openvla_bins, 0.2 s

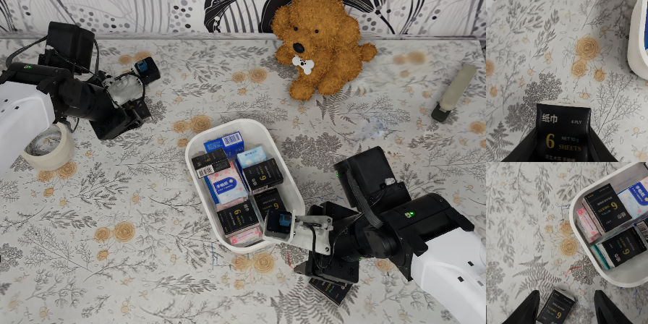R 92 136 694, -50 31 81, 14 -89 43, 55. L -205 -89 832, 36 5 93, 50 83 -24, 42. Camera 808, -1 -44 -90

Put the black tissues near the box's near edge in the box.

145 144 131 126 152 156 174 163 151 110 123 130 123 70
